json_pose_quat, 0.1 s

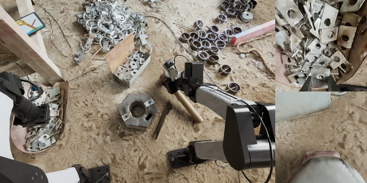R 360 -208 39, 63 31 -71, 42 -91 -2, 43. L 238 345 111, -8 10 -99, 0 -100 -10, 26. Camera 45 4 682, 40 -8 -91, -19 -98 0
{"right": {"position": [0.360, -0.208, 0.039], "rotation": [0.090, -0.904, -0.197, -0.368], "gripper": 0.043}, "left": {"position": [0.238, 0.345, 0.111], "rotation": [0.049, -0.998, 0.000, 0.042], "gripper": 0.026}}

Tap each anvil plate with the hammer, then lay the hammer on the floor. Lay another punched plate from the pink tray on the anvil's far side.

{"right": {"gripper": 0.000}, "left": {"position": [0.245, 0.318, 0.125], "rotation": [0.053, -0.998, -0.005, 0.019], "gripper": 0.021}}
